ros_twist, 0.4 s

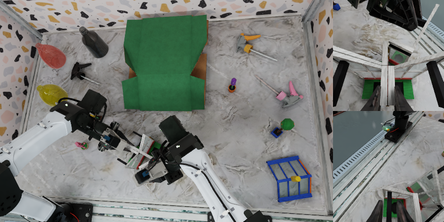R 140 -33 120, -42 71 -56, 84 54 4, 22. L 232 51 98, -38 -74 -55, -89 46 0, 18. Camera 146 -210 844, 27 18 -95, 4 -98 -17

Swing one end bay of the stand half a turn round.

right_twist: {linear: {x: 0.045, y: -0.082, z: 0.050}, angular: {x: -0.04, y: 0.03, z: -0.18}}
right_gripper: {position: 0.022}
left_twist: {linear: {x: 0.002, y: -0.001, z: 0.000}, angular: {x: 0.00, y: 0.00, z: 0.00}}
left_gripper: {position: 0.000}
